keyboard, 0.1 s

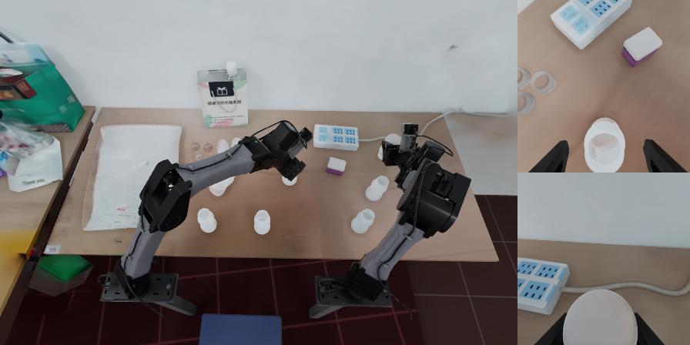R 455 814 594, -5 37 93, 100 1 5, 53. L 106 791 502, 48 79 39, 62 1 -79, 71. Camera 914, -1 86 51, 100 1 0

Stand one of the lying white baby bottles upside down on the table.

R> f1 x5 L> f8 x1
